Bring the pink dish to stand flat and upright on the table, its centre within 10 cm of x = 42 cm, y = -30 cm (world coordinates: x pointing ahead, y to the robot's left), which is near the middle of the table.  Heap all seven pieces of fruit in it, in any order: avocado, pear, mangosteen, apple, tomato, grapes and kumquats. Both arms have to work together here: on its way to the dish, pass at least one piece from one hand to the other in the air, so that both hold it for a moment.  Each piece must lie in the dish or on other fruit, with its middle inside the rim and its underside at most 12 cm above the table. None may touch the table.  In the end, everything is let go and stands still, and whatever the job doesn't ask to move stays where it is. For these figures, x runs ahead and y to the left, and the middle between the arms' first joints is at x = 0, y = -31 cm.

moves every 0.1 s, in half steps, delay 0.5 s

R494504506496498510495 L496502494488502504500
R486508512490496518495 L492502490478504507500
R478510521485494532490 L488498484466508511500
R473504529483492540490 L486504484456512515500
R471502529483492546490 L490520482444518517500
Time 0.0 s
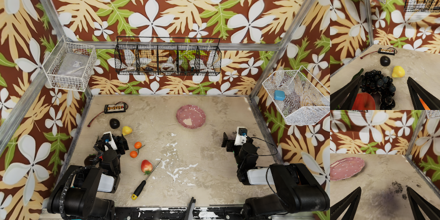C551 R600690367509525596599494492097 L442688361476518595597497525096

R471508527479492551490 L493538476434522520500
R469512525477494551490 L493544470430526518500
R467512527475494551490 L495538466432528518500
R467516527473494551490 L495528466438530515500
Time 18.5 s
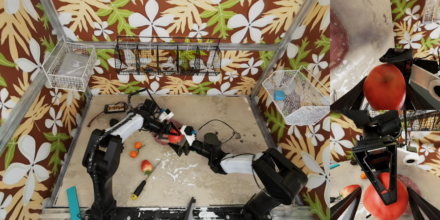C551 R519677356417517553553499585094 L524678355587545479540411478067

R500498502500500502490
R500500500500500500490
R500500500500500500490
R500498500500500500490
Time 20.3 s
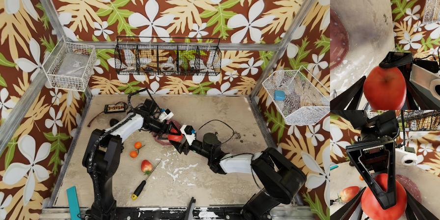C551 R519677357417515554555500584072 L524678355587545479540411478094

L422468514
L414476500492498512500
L414486484487494524500
R496510510496502490500 L421506462483490536500
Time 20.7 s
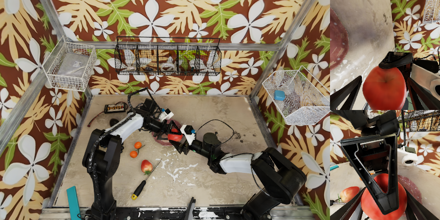C551 R519677357417515554554500584072 L523676356587545479540412477095

R495518524492504480500 L427520448483486546500
R491526536485506468500 L438524435487482550500
R493536540481508458500 L444530429489476552500
R497552538477510451500 L450538433489472554500
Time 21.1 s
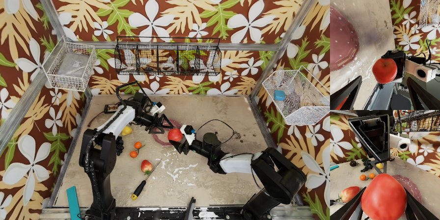C551 R519677357417515554554500584072 L510670360586549483545414476095

R503566534475512445500 L459546441491468554500
R509580530473514441500 L463550449493466554495
R509586522471512439500 L461550453495464552495
R510586514473512439500 L457548457499460552491
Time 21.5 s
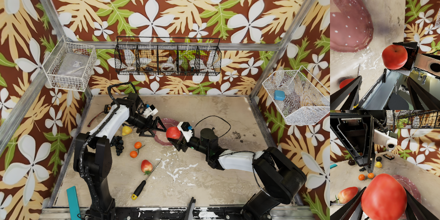C551 R516676361419524553555499584072 L501673353574566487564425485095

R514584510473510441500 L457548457501460552494
R518586504475512441500 L455548455505458552500
R520588500475512441500 L453548455507456550500
R522588493479510446500 L451548457509456546500
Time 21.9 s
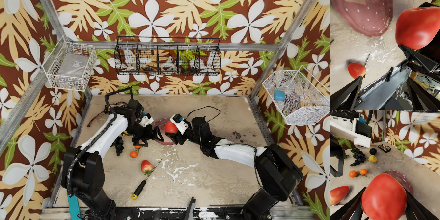C551 R515680369430546554559494581072 L497678344557582492582443495091

R524582491481508454500 L451544463509458542500
R526574489485506464500 L455538471509462536500
R522552491491504474500 L464528485509470526500
R516540492496502482500 L468524487506474520500
